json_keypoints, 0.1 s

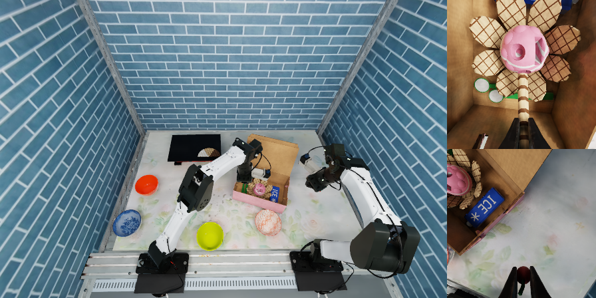R 268 -308 169, 27 14 -95, 50 -87 1, 14. L 329 -47 88, -3 -16 -99, -99 16 0, 11. Camera -135 77 889, 64 -2 -77, -1 -100 1
{"right": {"points": [234.9, -325.5, 282.8, 259.3, -293.3, 168.5, 276.4, -323.2, 169.0]}, "left": {"points": [332.7, -27.6, 206.6, 314.0, -44.8, 88.3, 344.1, -49.6, 88.2]}}

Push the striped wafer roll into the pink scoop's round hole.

{"right": {"points": [234.7, -325.5, 283.0, 260.9, -296.5, 168.8, 274.4, -320.0, 169.1]}, "left": {"points": [331.5, -28.1, 205.1, 315.7, -44.7, 86.7, 338.6, -48.5, 86.5]}}
